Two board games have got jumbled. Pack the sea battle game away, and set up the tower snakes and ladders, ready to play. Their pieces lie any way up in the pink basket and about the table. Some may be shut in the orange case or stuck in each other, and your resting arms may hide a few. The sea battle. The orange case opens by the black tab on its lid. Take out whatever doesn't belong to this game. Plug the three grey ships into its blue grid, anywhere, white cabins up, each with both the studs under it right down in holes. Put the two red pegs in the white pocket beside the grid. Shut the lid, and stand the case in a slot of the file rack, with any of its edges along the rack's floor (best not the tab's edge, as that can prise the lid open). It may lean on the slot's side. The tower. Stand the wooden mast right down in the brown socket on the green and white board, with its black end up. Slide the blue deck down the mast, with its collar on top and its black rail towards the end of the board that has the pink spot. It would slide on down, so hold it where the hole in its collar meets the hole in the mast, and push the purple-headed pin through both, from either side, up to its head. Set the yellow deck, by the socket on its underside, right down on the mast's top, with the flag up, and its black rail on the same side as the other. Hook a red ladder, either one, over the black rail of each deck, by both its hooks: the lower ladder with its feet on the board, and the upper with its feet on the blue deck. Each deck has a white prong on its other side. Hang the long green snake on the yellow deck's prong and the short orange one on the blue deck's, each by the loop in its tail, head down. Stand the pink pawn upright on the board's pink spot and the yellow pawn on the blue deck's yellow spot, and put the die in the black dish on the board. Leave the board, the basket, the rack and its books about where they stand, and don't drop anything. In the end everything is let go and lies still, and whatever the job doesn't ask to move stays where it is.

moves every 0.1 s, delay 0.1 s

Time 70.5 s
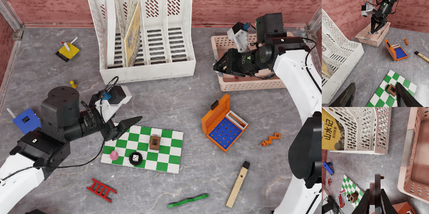C565 R538673360435571526576562519016 L486656325578535552552509415064

R427446446496484534490 L518470514512500482500
R428447446497485534490 L513473508510500488500
R429449449497485533490 L508476503508500492500
R431449453498485533490 L505482502506501494500
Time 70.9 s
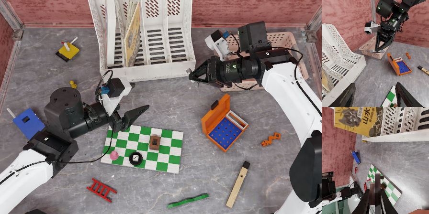C565 R517664345416552512554582521016 L489652328581522555554508416064

R442455463500487529490 L504487501504500496500
R453461470501489525490 L504489501504500496500
R472466481503492518490 L503492501503500497500
R485469487504494513490 L502494501
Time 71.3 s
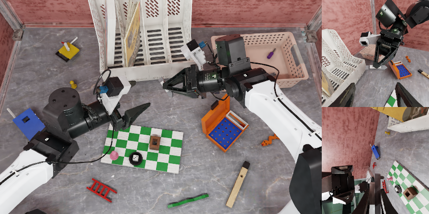C565 R501659337406534503534592519016 L490649329582518555554509416064

R494472489506495509490
R497478488505495506490
R498481487505495505490 L500503501
R498482487505496505490 L500503500
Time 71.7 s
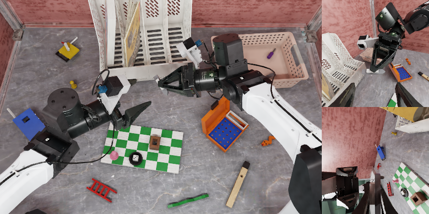C565 R500656338405530503530593520016 L490648329582516555554509416064

R498484489505496504490 L500503500
R498490492503497503490 L500502500
R498497496
R498502499
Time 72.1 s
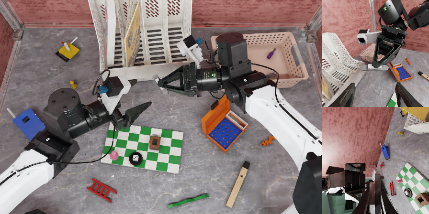C565 R499651335403526501525593526016 L490648329582516555554509416064

R499504500
R500504500
R500504501
R500503501
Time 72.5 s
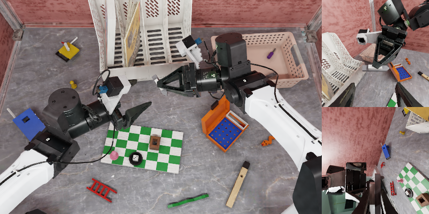C565 R499651335403526500525593526016 L490648329582516555554509416064

R500502501
R500502501
R500502501
R500502501
R500502501
R500502501 L508501506
R500502501 L517502512500501501500
R500502501 L521500515
R500502501 L520490516504500499500
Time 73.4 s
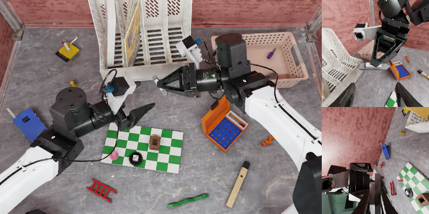C565 R499651335403526500525593526016 L494654330582522553553506415064

R500502501 L516482514506500497500
R500502501 L516481514506500497500
R500502501 L511481511506500497500
R500502501 L506481508506499497500
